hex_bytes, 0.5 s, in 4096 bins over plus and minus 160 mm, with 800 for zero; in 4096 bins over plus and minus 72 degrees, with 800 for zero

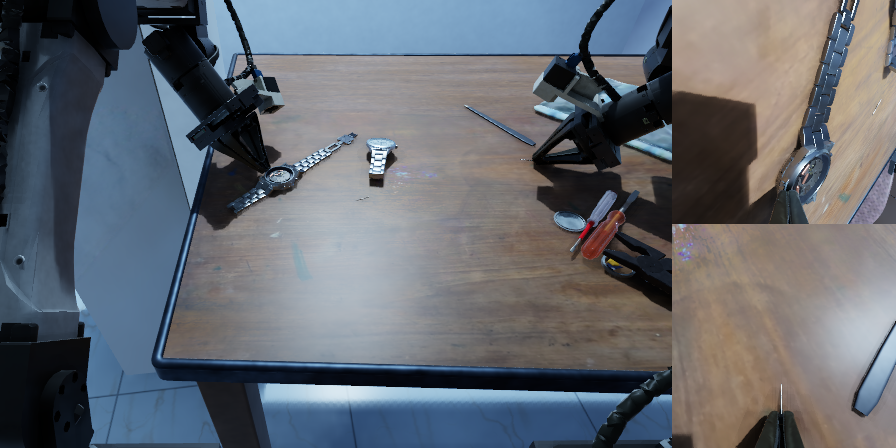R 297 363 542, -66 71 26, 38 1 93, 5. L -99 357 510, 58 76 -28, 69 -65 -32, 2. Camera 377, 1 67 74, 100 -1 0

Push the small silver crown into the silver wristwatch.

7FD8127EB7F78017FAFFF7DE8317A290C82F7C5D00
